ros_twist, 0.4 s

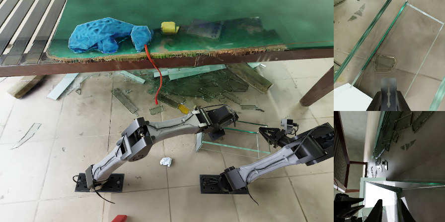R 247 -496 105, 69 64 -34, -8 -40 -91, 23. L 229 -267 132, 19 -48 -86, -92 -38 2, 21. Camera -90 -29 898, 49 1 -87, 1 -100 0

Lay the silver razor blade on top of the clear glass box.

right_twist: {linear: {x: 0.001, y: 0.000, z: 0.000}, angular: {x: 0.00, y: 0.00, z: -0.02}}
right_gripper: {position: 0.011}
left_twist: {linear: {x: 0.001, y: -0.001, z: -0.002}, angular: {x: -0.01, y: 0.00, z: -0.01}}
left_gripper: {position: 0.017}
